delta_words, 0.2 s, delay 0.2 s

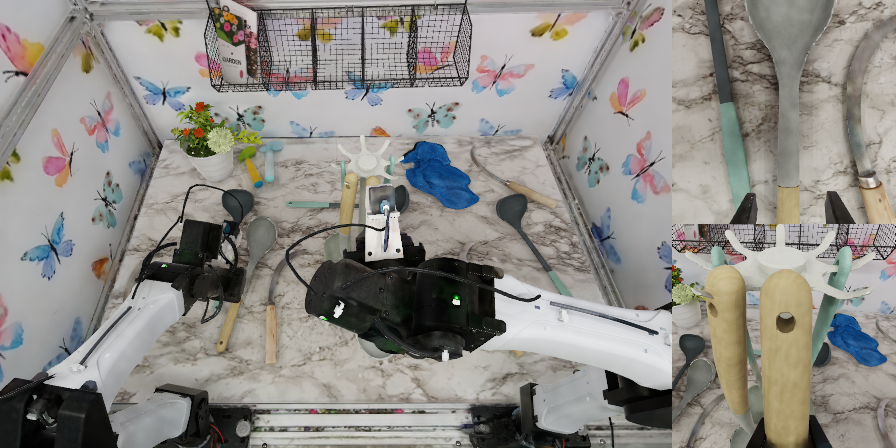R 47 480 315, -7 37 93, 100 -2 8, 20. L -230 747 373, 9 89 45, 98 2 -22, 35. Camera 835, -2 83 56, 100 2 0

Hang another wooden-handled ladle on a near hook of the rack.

R down 5 tipright 1 close 20 L right 0 open 1
